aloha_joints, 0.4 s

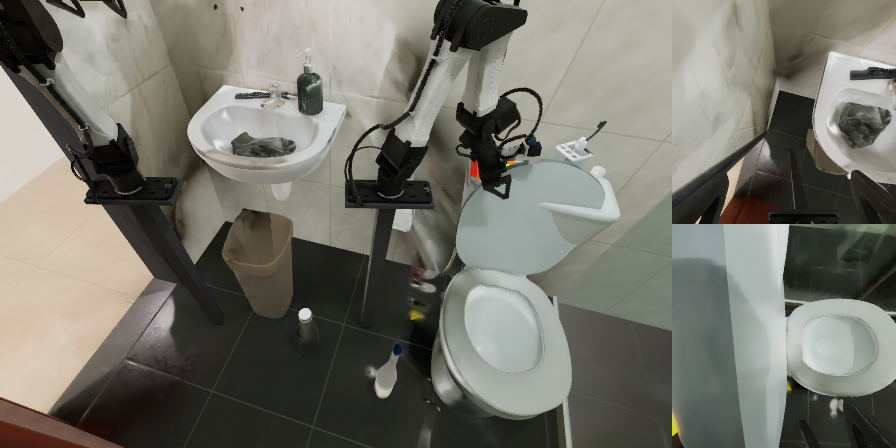R joints -60 109 32 16 27 32, 94 -633 -41, -19 -60 -78, -98 20 8, 85. L joints 14 78 97 -83 6 12, 277 358 309, 45 0 -89, 0 -100 0, 94. Camera -578 -194 600, 63 1 -77, 2 -100 0
[0.243, 1.353, 1.696, -1.454, 0.110, 0.214, 1.00, -1.055, 1.894, 0.557, 0.273, 0.477, 0.564, 0.90]

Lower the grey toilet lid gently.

[0.243, 1.353, 1.696, -1.454, 0.110, 0.214, 1.00, -1.400, 1.773, 0.433, 0.327, 0.066, 0.183, 0.52]
